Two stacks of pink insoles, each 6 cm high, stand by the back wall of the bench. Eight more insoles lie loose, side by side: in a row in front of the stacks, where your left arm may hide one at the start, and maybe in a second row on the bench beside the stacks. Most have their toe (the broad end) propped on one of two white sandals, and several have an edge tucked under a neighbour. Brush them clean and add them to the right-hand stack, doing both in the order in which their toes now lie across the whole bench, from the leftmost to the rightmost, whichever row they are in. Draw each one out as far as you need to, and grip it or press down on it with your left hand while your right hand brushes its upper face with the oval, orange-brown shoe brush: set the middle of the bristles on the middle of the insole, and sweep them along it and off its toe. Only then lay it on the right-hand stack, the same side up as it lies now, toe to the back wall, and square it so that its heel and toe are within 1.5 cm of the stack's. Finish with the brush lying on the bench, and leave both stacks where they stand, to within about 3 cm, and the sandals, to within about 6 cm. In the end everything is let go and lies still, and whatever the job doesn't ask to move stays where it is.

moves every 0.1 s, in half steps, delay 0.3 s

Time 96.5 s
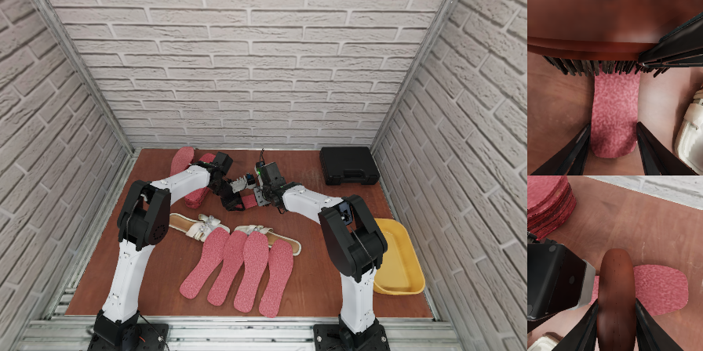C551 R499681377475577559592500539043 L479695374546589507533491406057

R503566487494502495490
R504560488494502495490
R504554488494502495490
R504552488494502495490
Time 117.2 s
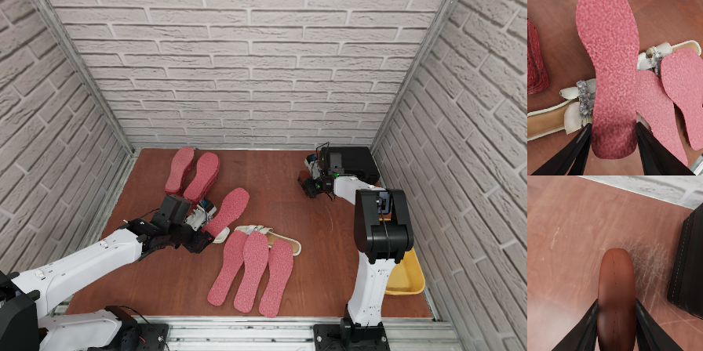C551 R547687391477579557593500538043 L456675334538585538575496434056

L544506560496538499490
L541512555493538499490
L537518550490538500490
L535520546487538500490
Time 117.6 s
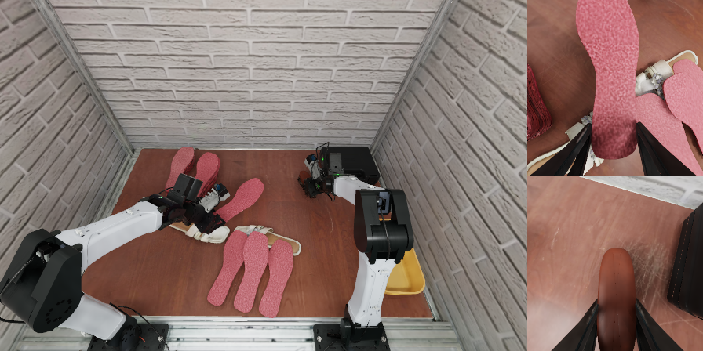C551 R547687391477579557593500538043 L463673347543583534565498424056

L537520544486538502490
L536528541486540502490
L534536537485540503490
L526558525481536505490
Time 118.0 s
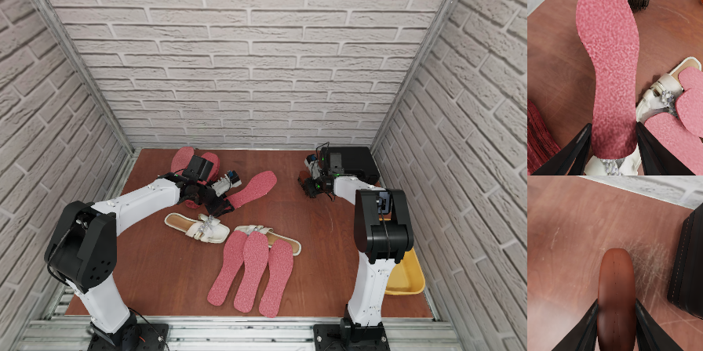C551 R547687391477579557593500538043 L472673363549583527550499413056

L520576516479530507490
L508594496477520510490
L501604483479512511490
L495592473481508508490
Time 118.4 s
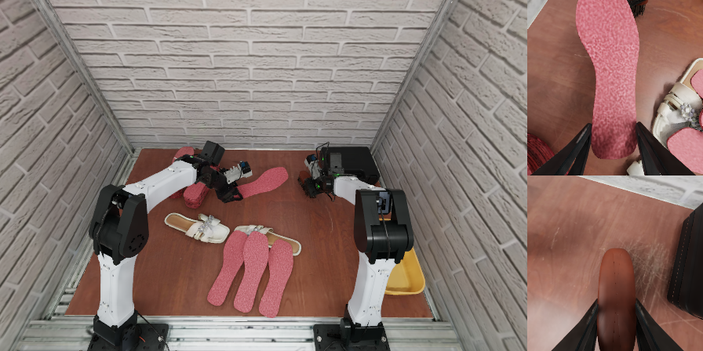C551 R547687391477579557593500538043 L478676374551584520536500407056

L496574476486506504490
R478480498 L495558481490504503490
R458462498 L496554479492502501490
R444454494 L497548478489502501490
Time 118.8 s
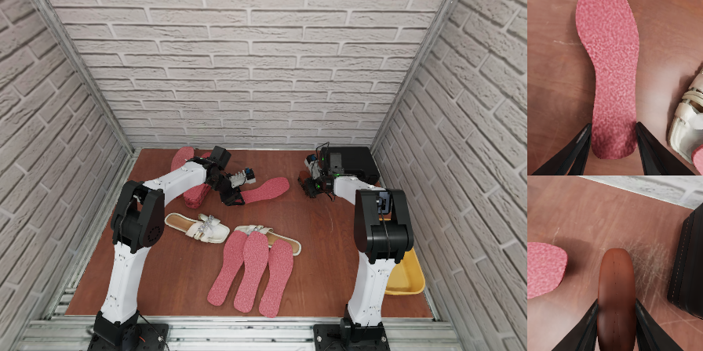C551 R547687391477579557593500538043 L479688376548587512531496405056

R428446492 L496544476488502503490
R424454483 L496536479489502501490
R428456479506506499490 L496534479489502501490
R430460478507508501490 L495532478489502501490
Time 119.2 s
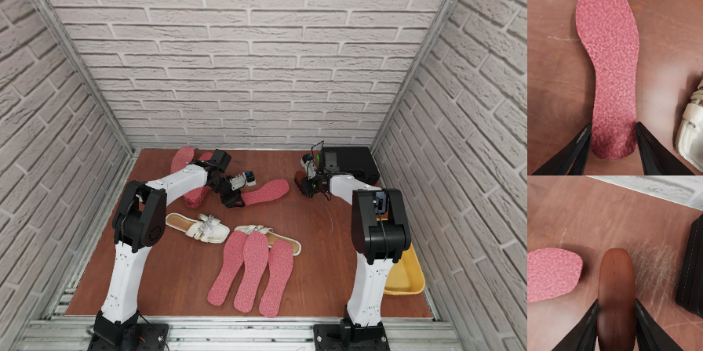C551 R540686390476580554592501540043 L479691376548587513531497405056

R424466473508506503490 L496532476489502501490
R408472465505500507490 L496530479489502501490
R393470464505496509490 L504522482492502501490
R402468469509500507490 L506510487494502498490
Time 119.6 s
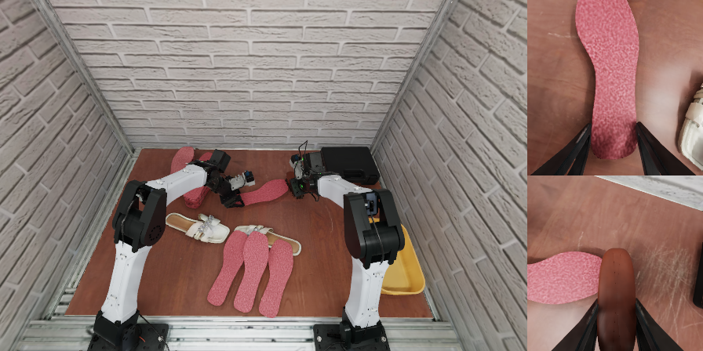C551 R532685387482581555593496535043 L477692376547587512532496405056

R425470476509506505490 L503500490
R438474479510510503490 L502500491
R441478481509510502490 L499500492
R459480488509510502490 L498502493
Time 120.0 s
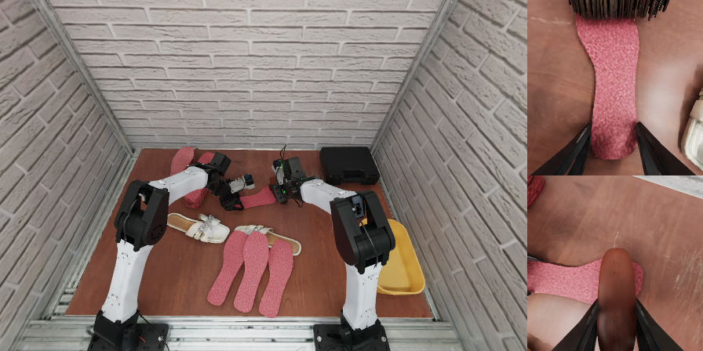C551 R513685381476581553591500542043 L478695374547587510531494405056

R469492491508510503490 L497502495
R478500495508510503490 L497502495
R481508495507508501490 L497502495
R479516491506506499490 L495502496
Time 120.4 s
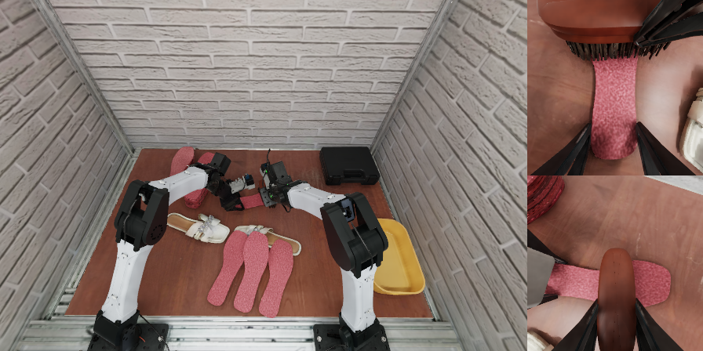C551 R504685377476581554591500541043 L478695374548587509530493405056

R486516492503506500490 L497500498
R495520493501506498490 L497500498
R501522496501506498490 L497500498
R501524496501506498490 L497500498
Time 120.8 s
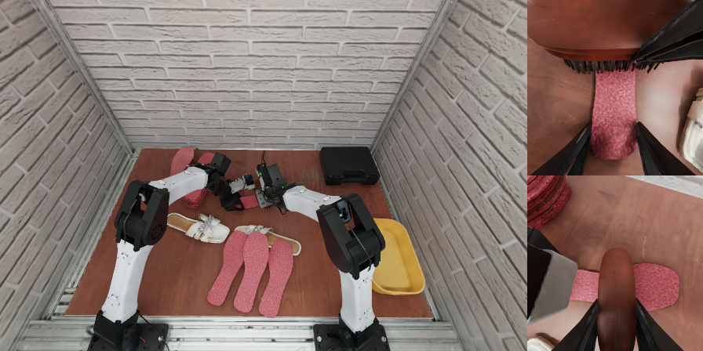C551 R500685376475579556591500540043 L478695374549587509530493405056

R499522494501506498490 L497500498
R499524494 L497500498
R501522496 L497500498
R502524497 L497500498
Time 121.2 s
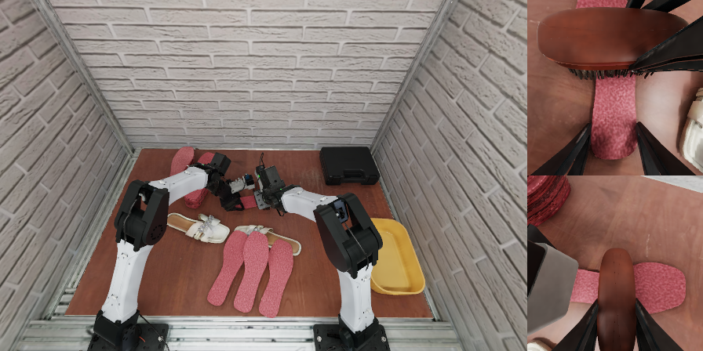C551 R500687376476579556592500539043 L478695374549587509530493405056

R502518497 L497500498
R504518495 L497502498
R505518494 L497502498
R505518494 L497502498
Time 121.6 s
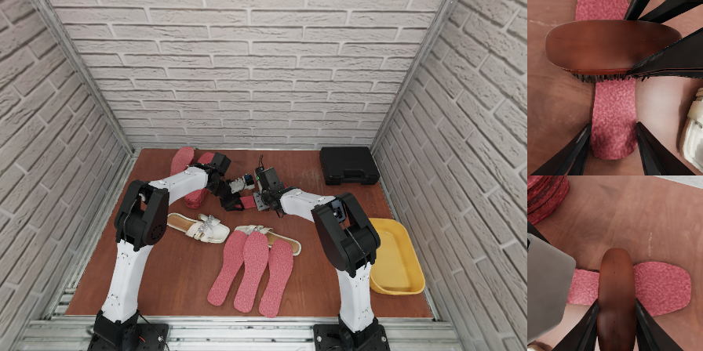C551 R499688376475578557592500539043 L478695374548587509530493405056

R506520492 L497500498
R506518492 L498502496
R505518491 L498500496
R505518491 L498500496
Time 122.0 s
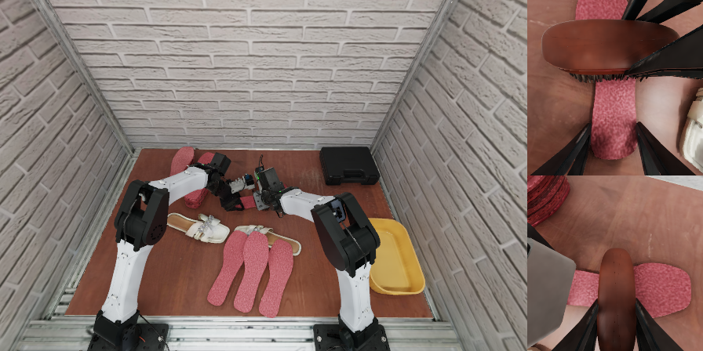C551 R499688377476578558592500539043 L478695374548587509530493405056

R505516491
R505516491 L500500497
R505516491
R505516491
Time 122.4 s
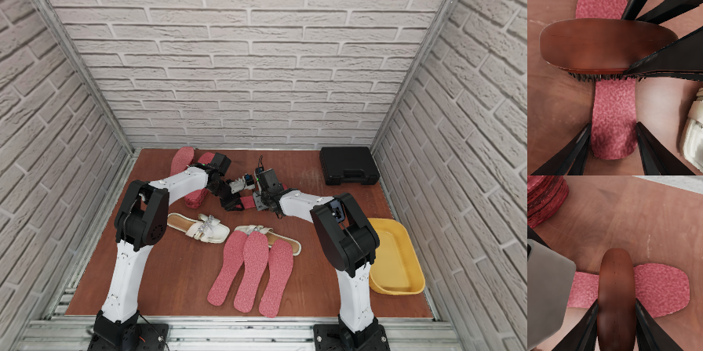C551 R499689377476577559593500537043 L478695374548587510530494405056

R505514491
R505514491
R505514491 L501500496
R505512491 L501500496
R505512491
R505512491
R506512492
R505512491
R514512498499498492490 L500498497
R522510505502498484490 L500496500500500500490
R540510511502498484490
R556510519501500486490
R567510525500500487490
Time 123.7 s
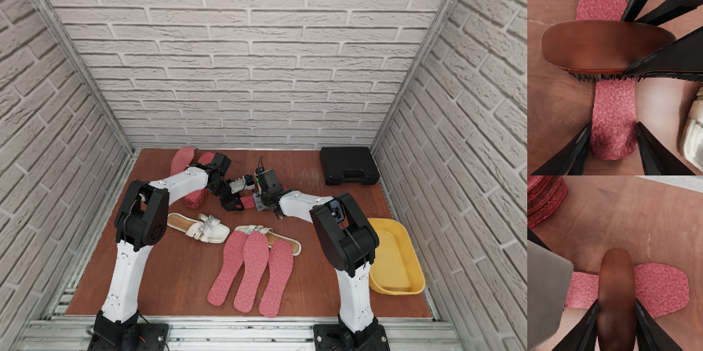C551 R499689377476577559593500537043 L478695374548587510530494405056

R585510531500502487490
R597510535501504486490
R598512534500504484490
R592510529498502486490
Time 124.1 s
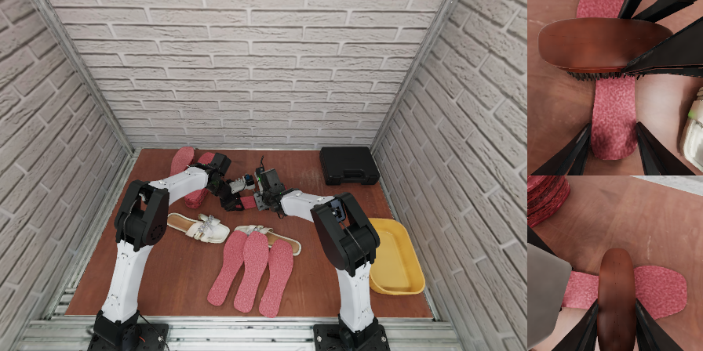C551 R501689379475577559592500540043 L478695374548587509530494405056

R586510527498500486490
R585510528498500486490 L499498504
R586508530500502487490 L499498504
R586508532499502489490 L499498504
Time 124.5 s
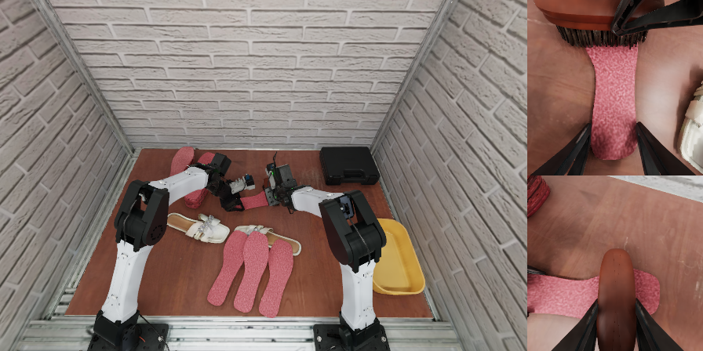C551 R512689383476576560592499538043 L478695373548587509530493405056

R586506532499502489490 L499498504
R586504532499500489490 L501498506
R586502532497500488490 L501498506
R585496531497500488490 L501498506
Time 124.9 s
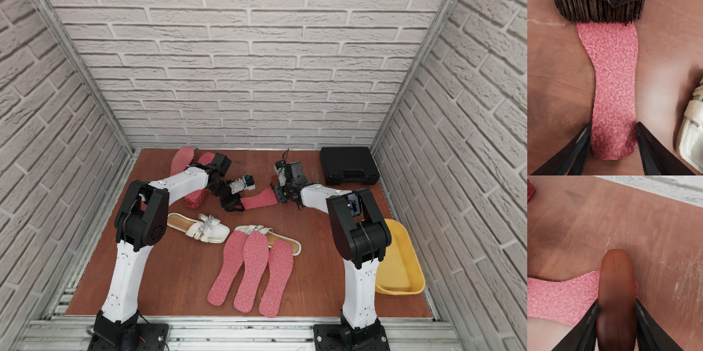C551 R519689387476576560592498538043 L478695373548587508530492405056

R586490530499502489490 L499498507
R590486515496502492490 L499498507
R591482501495502496490 L499498507
R589474494497500500490 L496474505503492500490
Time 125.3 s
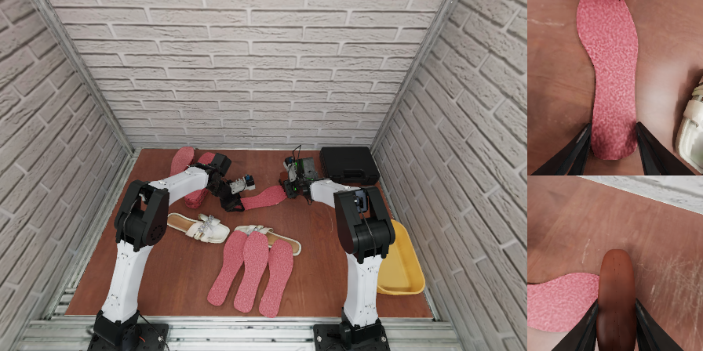C551 R528689392476576560592498539043 L478695373548587508530492405056

R585466488498498503490 L493448505504486498490
R561466487 L489424507505480497490
R537468488 L492404517511476493490
R516468492 L496390528516474490490
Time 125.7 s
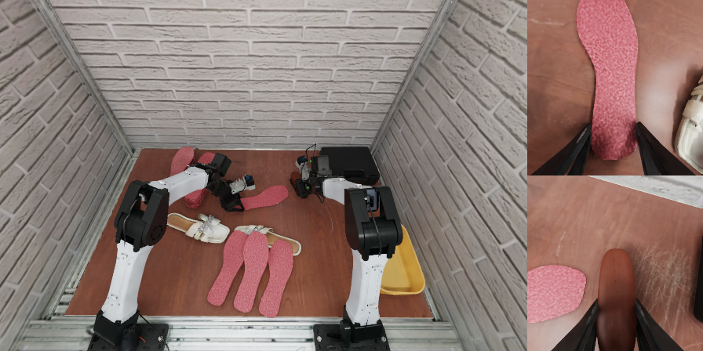C551 R542690392477578558593500537043 L478694372547588507532490406056

R509468495 L495386532518474486490
R509468495 L487394533518470486490
R509468495 L477402533517466488490
R510468497 L463418534522458492490
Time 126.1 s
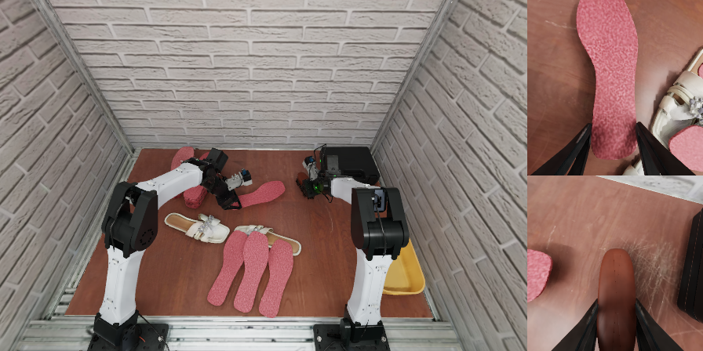C551 R546690392476579557593501537043 L476682370546588511541490409056

R508472503 L456430537525454494490
R504474511508500499490 L449442542530450498490
R500476516510500500490 L445446554535448497490
R499476517512500501490 L438450563538446497490
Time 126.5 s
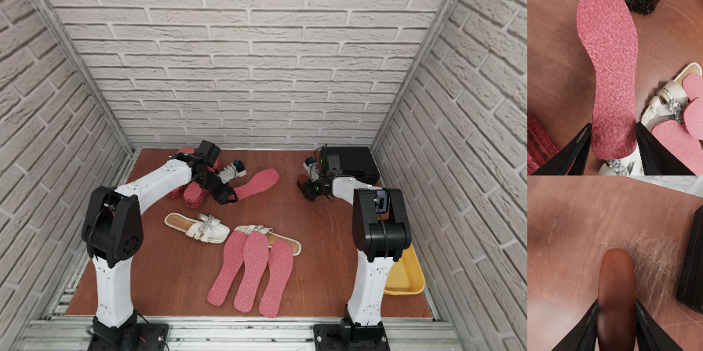C551 R547690389477581554592501538043 L471673368545588518554490416056

R498476519512500501490 L430450567540444498490
R498478519512500501490 L426450569537448496490
R498478519512500501490 L424450567534450496490
R499480517510500500490 L420452567529454495490
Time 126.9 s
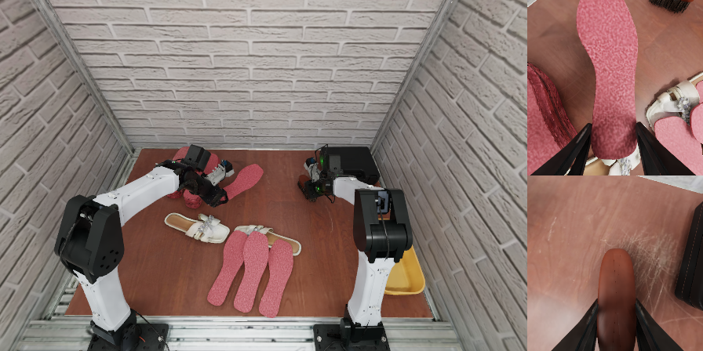C551 R547690388477582553592501538043 L461672367534589531571497430056

R499484514507500501490 L419454564528456494490
R500490510 L420460559527458495490
R499494507 L427462554527462495490
R499496504 L449462552527470495490
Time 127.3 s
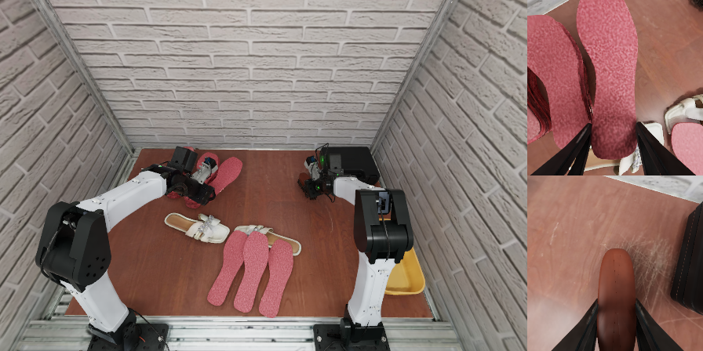C551 R547687390477580556592500538043 L446671369522588541587502450056

R499496504 L465472551525478497490
R499496504 L476480550522486497490
R499496504 L479486550522488497490
R499496504 L480490548520490498490
